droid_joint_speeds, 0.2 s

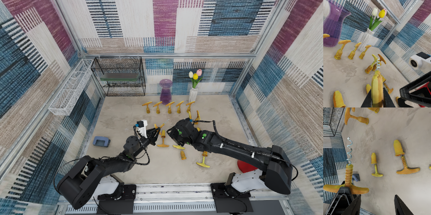R joints 54 81 58 -20 8 83, 259 9 187, 53 51 -67, -31 -62 -72, 45. L joints -34 73 13 60 10 -34, 284 81 196, 72 -69 -2, -56 -60 57, 12. Camera -113 60 883, 63 0 -78, -1 -100 -1

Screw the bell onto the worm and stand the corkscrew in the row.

[0.28, 0.05, -0.28, -0.57, 0.44, -0.87, 0.41, 0.04, 0.05, 0.00, 0.06, 0.10, -1.81, 1.00]
